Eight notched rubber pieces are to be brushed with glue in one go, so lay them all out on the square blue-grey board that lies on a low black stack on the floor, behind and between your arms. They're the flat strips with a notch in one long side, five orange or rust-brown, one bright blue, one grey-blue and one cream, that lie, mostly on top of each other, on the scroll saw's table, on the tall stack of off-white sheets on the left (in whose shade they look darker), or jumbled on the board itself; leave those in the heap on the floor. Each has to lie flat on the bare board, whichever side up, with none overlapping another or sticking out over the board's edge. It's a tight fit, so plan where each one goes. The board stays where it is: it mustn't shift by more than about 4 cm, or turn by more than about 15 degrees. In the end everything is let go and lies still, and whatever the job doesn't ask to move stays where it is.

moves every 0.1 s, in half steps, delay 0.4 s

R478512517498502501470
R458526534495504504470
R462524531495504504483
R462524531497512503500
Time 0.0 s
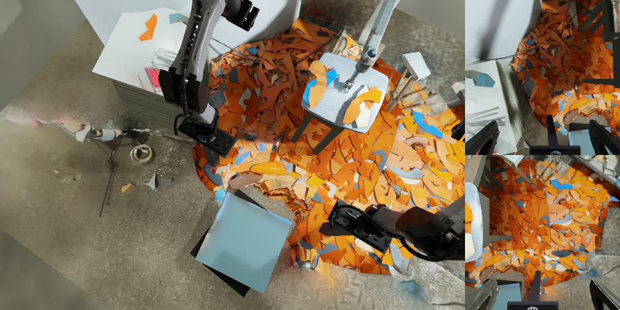C573 R659679316526588539584500446093 L509679412523589540585501447093

R460526534496516501500
R450534541494516502500
R446534542497518503500
R453538542497522503500
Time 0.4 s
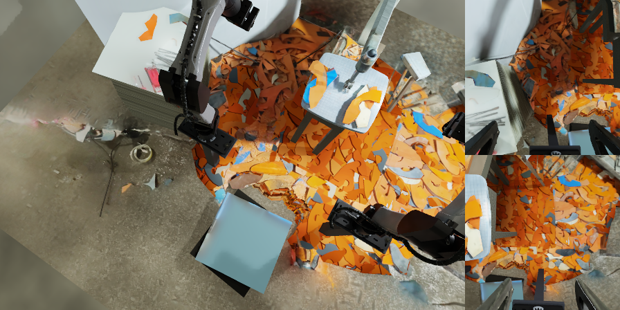C573 R652682322522590538586500449064 L509679412523589540585501447093

R451542545496522501500
R449544545496522501500
R449542545498524501500
R451540545500524500500
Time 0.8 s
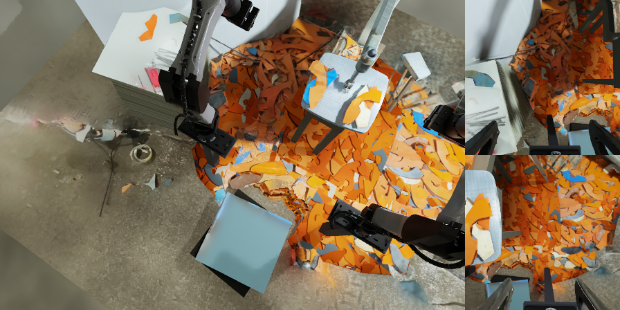C573 R643687328522591535585500447064 L509679412523589540585501447093

R449542544499524498500
R447544544499522498500
R446544542499522498500
R448544542501522497500
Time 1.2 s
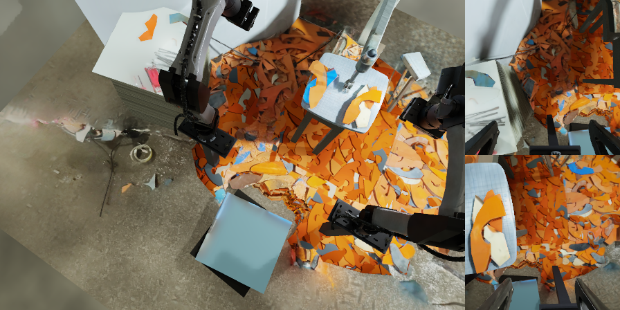C573 R632694336522592531582500443064 L509679412523589540585501447093

R448544540501522496500
R447544538503522495500
R468530525503518495500
R473526521503518495500
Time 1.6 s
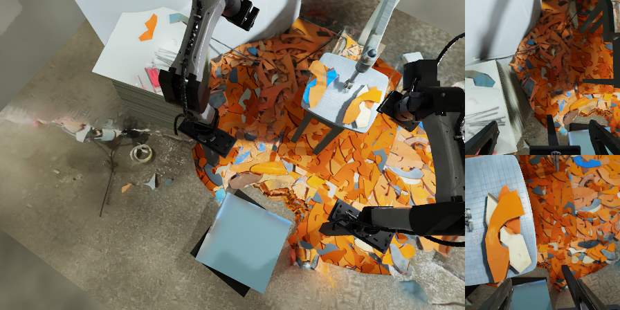C573 R621701343523593529579500438064 L509679412523589540585501447093

R479522519503516495500
R474526519500514494500
R474524519500512494500
R482516516502510493500
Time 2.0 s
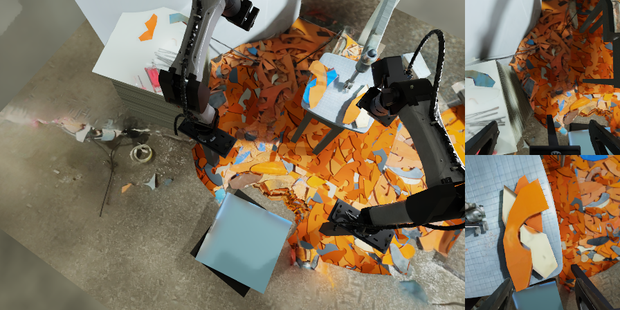C573 R612707349524593528575500434064 L509679412523589540585501447093

R488508514503510495500
R492504513503508495500
R493500511503506495500
R493500511502506493500
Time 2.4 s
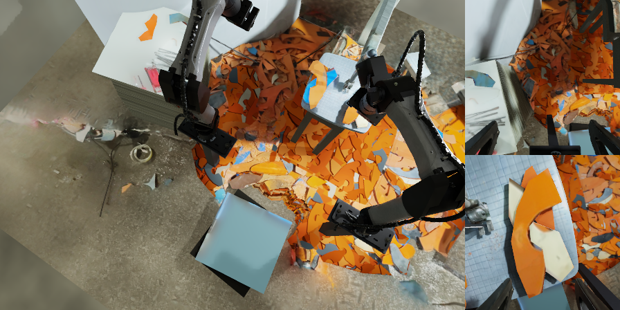C573 R607712351526593526572500431064 L509679412523589540585501447093

R493502511502506493500
R491504511502506493500
R496502508500504494500
R500498506500504494500
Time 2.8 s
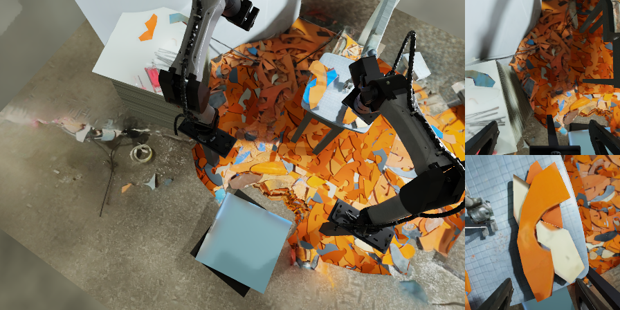C573 R605713353527593526570500429064 L509679412523589540585501447093

R504494505503504495500
R505494503500502494500
R504494501500502494500
R506496500500502494500
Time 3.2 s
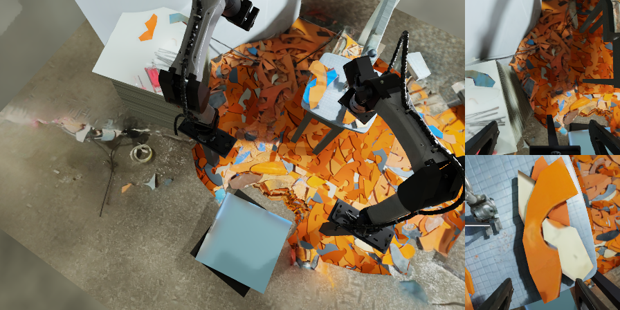C573 R603715354527593526569500428064 L509679412523589540585501447093

R504496499
R504500499
hold
hold
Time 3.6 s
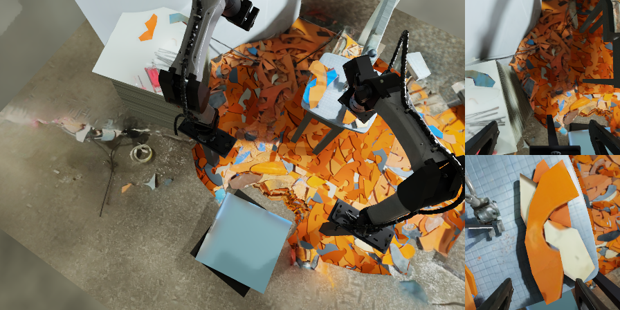C573 R603714355528592527569501427064 L509679412523589540585501447093

hold
hold
hold
hold
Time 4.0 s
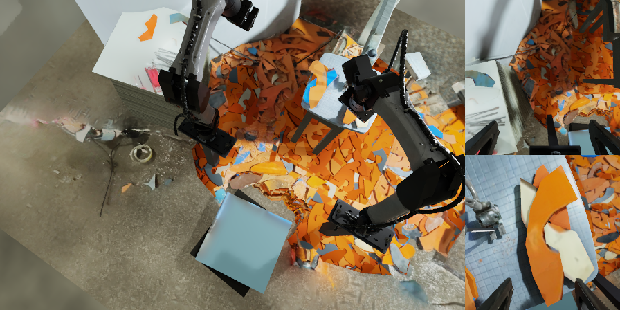C573 R603714355530591528568500427064 L509679412523589540585501447093

hold
R503514501
R505524503
R508534504
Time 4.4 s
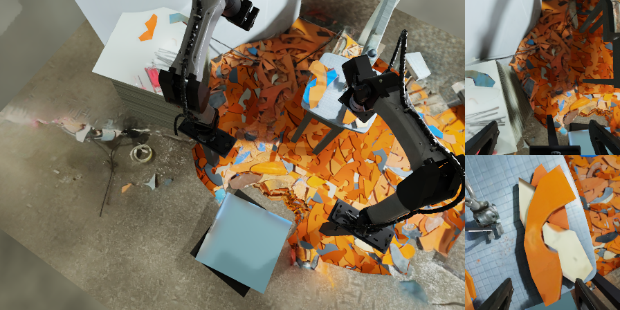C573 R603714355530591527568499427064 L509679412523589540585501447093

R507532502
R506528505
R504526505
R503528503
R504530501
R505530503
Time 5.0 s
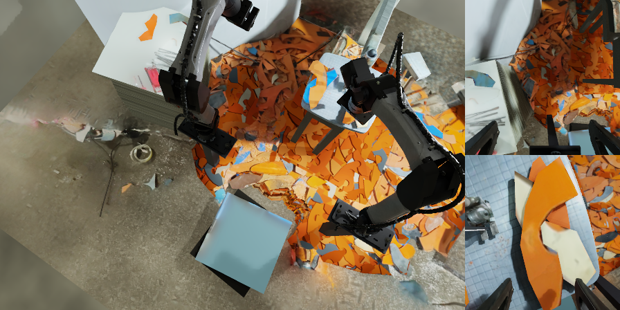C573 R603717355530592527568499427064 L509679412523589540585501447093

R504530501
R503522503
R505518503
R504514501
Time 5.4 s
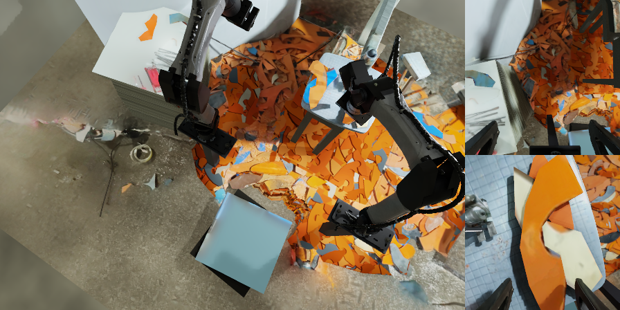C573 R603719355530591527568499427064 L509679412523589540585501447093

R504512499
R506512498
R506514498
R506510498
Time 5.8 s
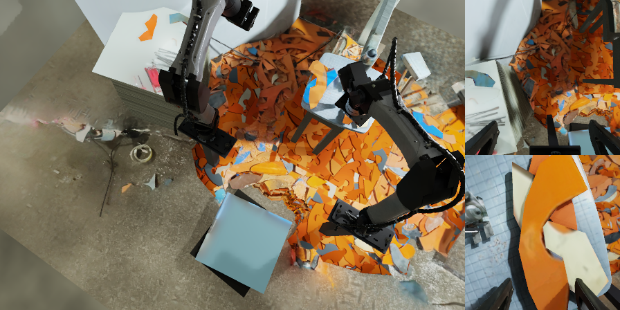C573 R603721355530591527568499427064 L509679412523589540585501447093

R504506499
hold
hold
hold
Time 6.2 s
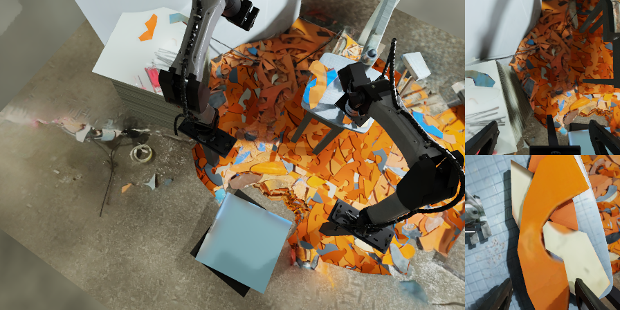C573 R603722355530591527568499427064 L509679412523589540585501447093

R502500499501502502460
R500500500500502500460
R495500504501502502460
R493500504501500504460
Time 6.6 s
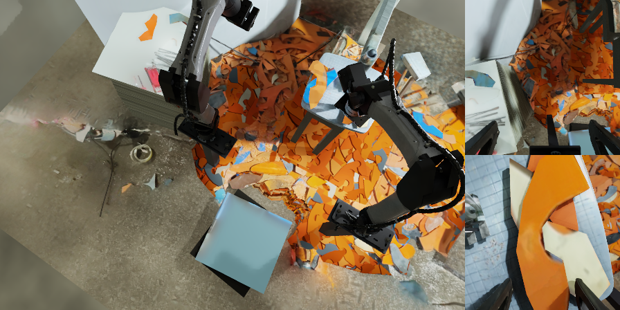C573 R604723355530591527569499428064 L509679412523589540585501447093

R493498504501500504460
R493498504501500504460
R493500504
R493498504
